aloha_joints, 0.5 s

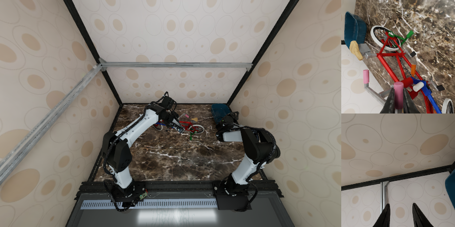R joints 3 106 42 73 55 97, 429 -424 216, 60 -80 8, 25 9 -97, 33. L joints -33 104 95 -49 22 108, 351 4 212, 20 -58 -79, -48 65 -59, 12. Camera -55 63 793, 65 -1 -76, -1 -100 1
[-0.579, 1.822, 1.664, -0.864, 0.381, 1.883, 0.13, 0.051, 1.853, 0.735, 1.273, 0.966, 1.697, 0.35]

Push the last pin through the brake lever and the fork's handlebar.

[-0.617, 1.783, 1.589, -0.765, 0.309, 1.754, 0.11, 0.051, 1.853, 0.735, 1.273, 0.966, 1.697, 0.35]
